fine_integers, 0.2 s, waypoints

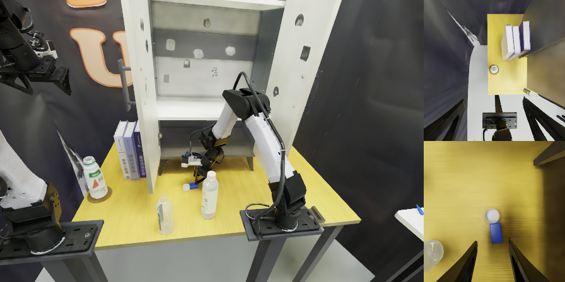R 352 -79 65, -1 46 -89, 100 0 -2, 48. L 272 357 494, 45 -2 -89, 0 -100 2, 92. Camera -320 -18 683, 84 -15 -52, -14 -99 7
35181,-7902,6451,-19540,-19468,-4565,4798,27159,35654,49414,30399,112,7215,9180

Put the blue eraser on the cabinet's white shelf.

35401,-7378,6332,-18893,-19603,-4752,4684,27167,35648,49428,30393,105,7226,9180
